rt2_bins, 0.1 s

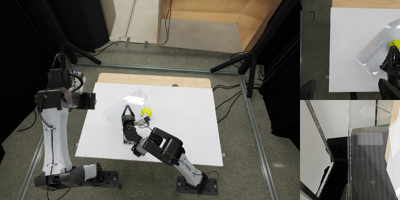R 341 127 151, 98 16 14, 12 16 -98, 3. L 278 293 304, 47 -1 -88, 1 -100 1, 92. Camera -80 -20 962, 50 3 -86, 7 -100 0

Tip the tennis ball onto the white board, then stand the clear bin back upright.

0 128 128 128 129 128 128 255 128 128 128 128 128 128 0
